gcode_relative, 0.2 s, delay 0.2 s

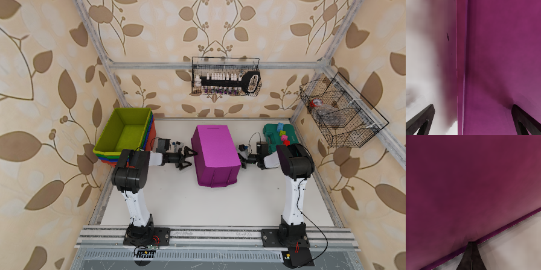R 413 -111 19, 27 92 -29, 96 -27 1, 0. L 370 119 70, 21 -89 -40, 14 -38 92, 93. Camera -146 47 888, 65 2 -76, 1 -100 -1

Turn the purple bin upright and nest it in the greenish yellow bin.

T1 G91 G1 X-0.6 Y-0.1 Z0.0
T2 G91 G1 X0.4 Y-3.5 Z-1.8 A-3.9 B-1.2 C1.8 S94.1
